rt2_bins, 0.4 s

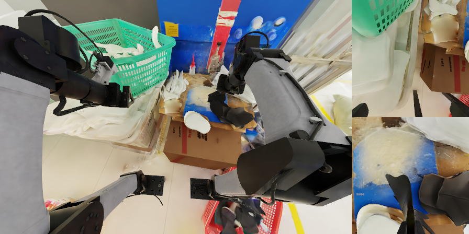R 423 -222 226, 50 -12 -86, -24 -97 0, 9. L 274 218 311, 49 0 -87, 0 -100 0, 92. Camera 47 -17 583, 51 7 -86, 6 -100 -4

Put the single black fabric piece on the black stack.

0 121 90 119 128 129 128 255 128 128 128 128 128 128 0
